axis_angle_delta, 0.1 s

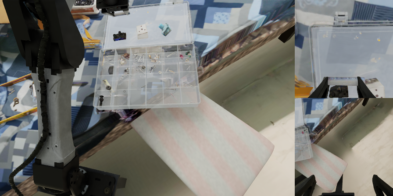R 278 -273 325, 47 0 -88, -1 -100 -1, 93. L 555 248 79, 29 1 -96, 20 -98 5, 47. Camera 54 -6 559, 37 17 -91, 20 -97 -10

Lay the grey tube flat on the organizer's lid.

right position: 0.0 0.0 0.0; gripper: 9.3
left position: 0.1 -0.1 -2.5; rotation: 0.33 0.47 -0.82 2.4; gripper: 4.3
